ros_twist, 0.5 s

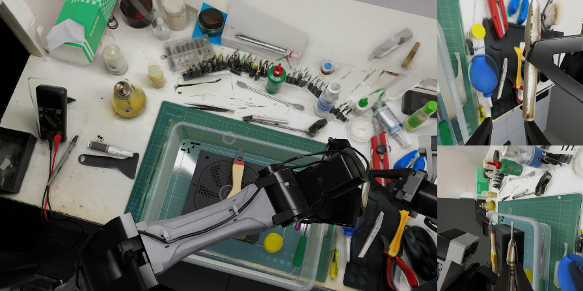R 379 -253 146, 30 85 -44, 2 -47 -88, 7. L 306 -226 133, 12 -64 -76, -1 -77 64, 38. Camera 117 -30 963, 28 8 -96, 27 -96 0

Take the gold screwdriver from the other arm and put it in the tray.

right_twist: {linear: {x: 0.000, y: 0.000, z: 0.000}, angular: {x: 0.00, y: 0.00, z: 0.00}}
right_gripper: {position: 0.000}
left_twist: {linear: {x: 0.008, y: -0.010, z: -0.030}, angular: {x: 0.01, y: 0.03, z: 0.04}}
left_gripper: {position: 0.037}
